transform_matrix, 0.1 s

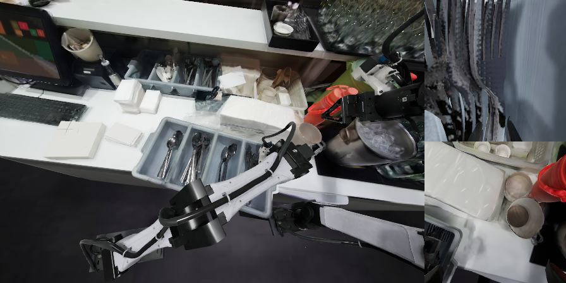R 270 -359 300, 46 -1 -89, -2 -100 1, 92. L 179 -164 51, 12 -4 -99, -41 -91 -1, 20. Camera 84 60 569, 45 -12 -88, -14 -99 7
right matrix: 0.890 -0.017 0.457 0.270 -0.013 -1.000 -0.012 -0.359 0.457 0.005 -0.890 0.300; gripper: 0.092
left matrix: 0.906 -0.408 0.116 0.179 -0.406 -0.913 -0.041 -0.164 0.123 -0.010 -0.992 0.051; gripper: 0.020

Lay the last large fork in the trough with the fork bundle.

right matrix: 0.889 -0.017 0.458 0.270 -0.012 -1.000 -0.012 -0.359 0.458 0.005 -0.889 0.300
left matrix: 0.908 -0.401 0.117 0.179 -0.397 -0.916 -0.059 -0.163 0.131 0.008 -0.991 0.071
